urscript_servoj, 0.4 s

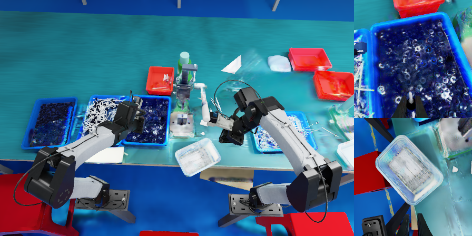R joints 20 77 69 -74 -26 -52, 203 -158 153, -4 45 -89, 96 -24 -17, 12. L joints -23 75 39 -12 -8 -8, 324 192 74, 65 -14 -74, -22 -98 0, 12. Camera -165 14 904, 52 1 -85, 3 -100 1
servoj([0.3480, 1.3488, 1.2067, -1.2985, -0.4579, -0.9156]) # right
rq_move(223) # right
servoj([-0.4085, 1.3102, 0.6790, -0.2180, -0.1310, -0.1410]) # left
rq_move(221) # left

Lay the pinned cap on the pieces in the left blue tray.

servoj([0.5833, 1.4956, 1.1198, -1.0678, -0.1462, -1.3613]) # right
rq_move(224) # right
servoj([-0.0044, 1.7885, 1.4067, -0.9486, 0.0339, 0.0675]) # left
rq_move(255) # left
